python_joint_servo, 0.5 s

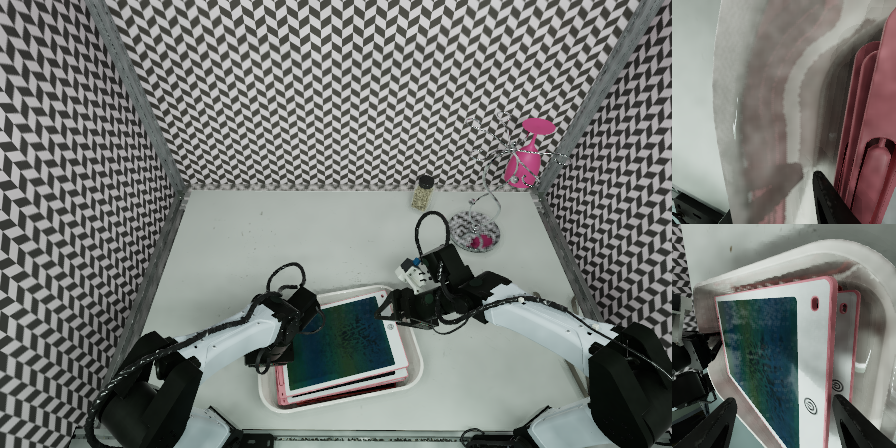R joints 32 86 54 -27 -33 35, 246 -42 108, 6 69 -73, 12 -73 -68, 68. L joints -35 82 44 -59 -19 -46, 182 243 37, 8 34 -94, 19 -93 -32, 33. Camera -120 75 882, 63 0 -77, 1 -100 0
right.servo_j([0.553, 1.507, 0.936, -0.479, -0.584, 0.615])
right.gripper.move(0.068)
left.servo_j([-0.613, 1.430, 0.767, -1.030, -0.338, -0.810])
left.gripper.move(0.033)

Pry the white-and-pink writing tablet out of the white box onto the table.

right.servo_j([0.443, 1.447, 0.757, -0.141, -0.897, 0.730])
right.gripper.move(0.052)
left.servo_j([-0.615, 1.431, 0.753, -1.018, -0.347, -0.804])
left.gripper.move(0.030)
